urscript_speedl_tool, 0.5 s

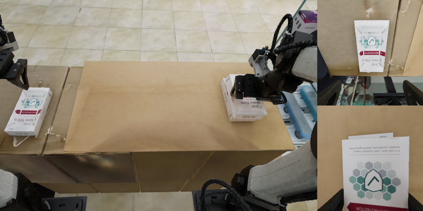R 296 494 375, -8 92 39, 100 10 -1, 83. L -380 418 328, 0 100 -2, 100 0 0, 93. Camera 558, 3 84 55, 100 -4 0

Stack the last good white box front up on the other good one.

speedl(in_tool([0.001, 0.000, 0.001, 0.00, -0.01, 0.00]), a=5) # right
rq_move(34) # right
speedl(in_tool([0.000, 0.000, 0.000, 0.00, 0.00, 0.00]), a=5) # left
rq_move(0) # left
